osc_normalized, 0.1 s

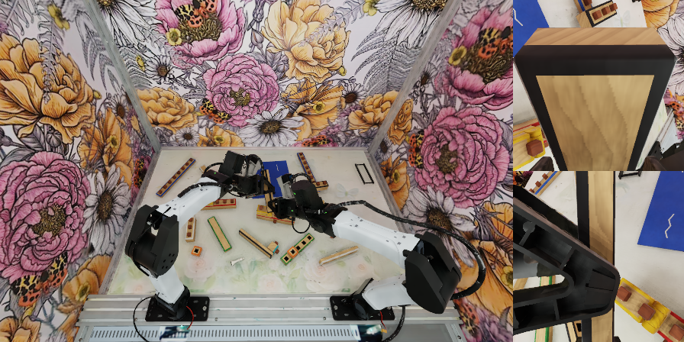R 307 -12 160, 52 63 -58, 42 -78 -47, 15. L 353 7 181, 19 -79 -58, -30 -61 73, 55. Camera -124 54 866, 64 -1 -77, -1 -100 1

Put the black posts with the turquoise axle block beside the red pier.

[0.007, -0.001, 0.010, 0.009, -0.003, 0.013, 1.00, 0.003, 0.005, 0.001, 0.000, 0.000, 0.000, 0.68]
